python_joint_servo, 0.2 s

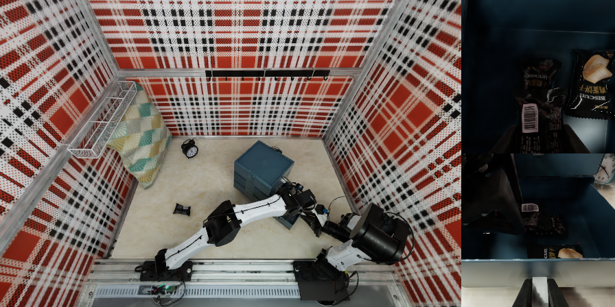R joints -43 90 20 -27 -68 -95, 216 -293 39, 61 70 -37, 75 -67 -2, 13. L joints -69 146 133 -59 -21 -27, 256 -201 55, 45 -15 -88, -59 -79 -16, 41. Camera -120 49 895, 64 0 -77, 0 -100 0
right.servo_j([-0.746, 1.563, 0.354, -0.465, -1.181, -1.663])
right.gripper.move(0.013)
left.servo_j([-1.213, 2.542, 2.320, -1.030, -0.372, -0.470])
left.gripper.move(0.041)

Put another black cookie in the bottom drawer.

right.gripper.move(0.000)
left.servo_j([-1.200, 2.563, 2.295, -0.987, -0.392, -0.459])
left.gripper.move(0.057)
